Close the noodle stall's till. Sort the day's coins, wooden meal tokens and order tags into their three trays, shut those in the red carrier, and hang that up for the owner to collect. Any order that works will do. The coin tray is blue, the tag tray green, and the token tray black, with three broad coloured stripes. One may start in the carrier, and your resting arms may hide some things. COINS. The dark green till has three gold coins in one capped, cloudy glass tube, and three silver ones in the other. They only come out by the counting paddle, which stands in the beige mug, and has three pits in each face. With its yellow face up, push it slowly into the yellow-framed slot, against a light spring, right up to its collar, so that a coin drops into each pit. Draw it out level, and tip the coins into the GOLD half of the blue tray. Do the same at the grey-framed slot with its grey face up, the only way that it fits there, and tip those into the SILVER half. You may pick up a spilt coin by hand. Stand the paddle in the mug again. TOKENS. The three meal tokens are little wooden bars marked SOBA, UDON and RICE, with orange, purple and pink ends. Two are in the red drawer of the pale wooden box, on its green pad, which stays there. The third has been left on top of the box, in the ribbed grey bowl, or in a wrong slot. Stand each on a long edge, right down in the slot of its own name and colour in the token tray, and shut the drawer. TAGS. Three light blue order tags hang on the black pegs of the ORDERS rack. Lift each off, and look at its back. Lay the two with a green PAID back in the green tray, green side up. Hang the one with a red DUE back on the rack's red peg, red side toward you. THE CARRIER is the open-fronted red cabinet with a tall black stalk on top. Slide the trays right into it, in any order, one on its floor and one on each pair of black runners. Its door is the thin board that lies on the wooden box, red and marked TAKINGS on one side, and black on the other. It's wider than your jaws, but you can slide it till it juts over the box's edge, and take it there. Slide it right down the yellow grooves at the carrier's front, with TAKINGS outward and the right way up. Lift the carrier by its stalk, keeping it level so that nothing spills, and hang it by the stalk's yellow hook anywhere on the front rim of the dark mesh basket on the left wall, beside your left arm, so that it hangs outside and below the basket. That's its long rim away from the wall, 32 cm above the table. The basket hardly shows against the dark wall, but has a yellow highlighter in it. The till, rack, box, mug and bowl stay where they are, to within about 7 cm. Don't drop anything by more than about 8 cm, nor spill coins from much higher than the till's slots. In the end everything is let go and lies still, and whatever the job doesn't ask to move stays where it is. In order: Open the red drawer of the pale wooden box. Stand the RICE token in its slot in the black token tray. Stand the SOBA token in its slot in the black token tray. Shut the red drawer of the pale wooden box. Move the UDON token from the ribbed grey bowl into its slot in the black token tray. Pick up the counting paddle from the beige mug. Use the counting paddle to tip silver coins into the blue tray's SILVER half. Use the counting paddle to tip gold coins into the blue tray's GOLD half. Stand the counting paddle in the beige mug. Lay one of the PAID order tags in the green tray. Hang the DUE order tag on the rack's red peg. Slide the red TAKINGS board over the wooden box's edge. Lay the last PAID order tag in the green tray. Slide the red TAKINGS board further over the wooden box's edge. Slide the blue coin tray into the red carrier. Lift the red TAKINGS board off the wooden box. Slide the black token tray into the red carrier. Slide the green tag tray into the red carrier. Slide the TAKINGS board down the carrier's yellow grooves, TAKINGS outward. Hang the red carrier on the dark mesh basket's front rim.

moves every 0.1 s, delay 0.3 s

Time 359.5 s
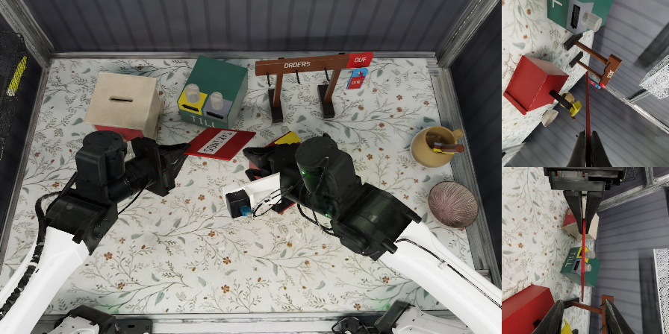C567 R499656321431547554491419558036 L471669334564544563492422562004

R496506502499500498500
R498503501
R499502500
R499502500
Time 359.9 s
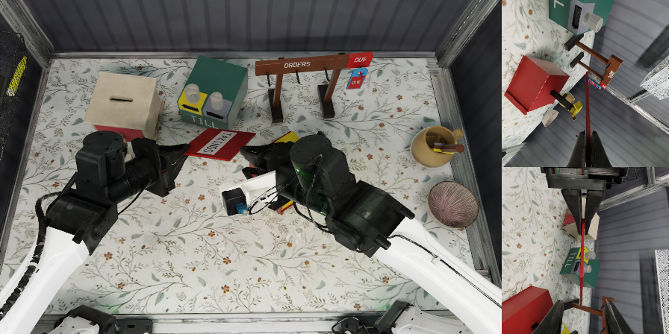C567 R498657322431547554490419558036 L471670334563544563492422562004

R499503500
R499503500
R500503500
hold
hold
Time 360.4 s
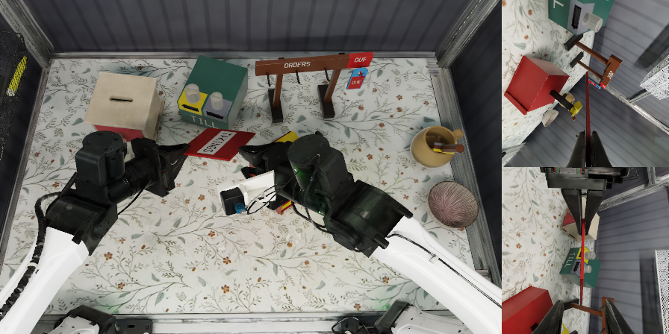C567 R498657323431548554490419558036 L471669334563544563492422562004

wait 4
R497504503498500501500
R492506507498501502500
R488509511498501502500
R485508513498501503500
R486504512499501504500
R487500510500501504500
